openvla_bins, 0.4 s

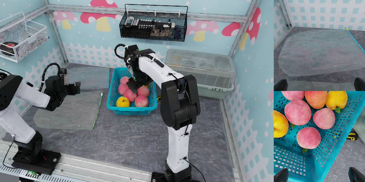R 28 -26 831, 11 37 92, 81 -57 14, 88. L -380 -44 955, 4 -42 90, 100 3 -2, 94. Camera 744, 0 -73 -69

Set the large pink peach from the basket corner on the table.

116 128 132 116 125 121 238 128 128 128 128 128 128 255
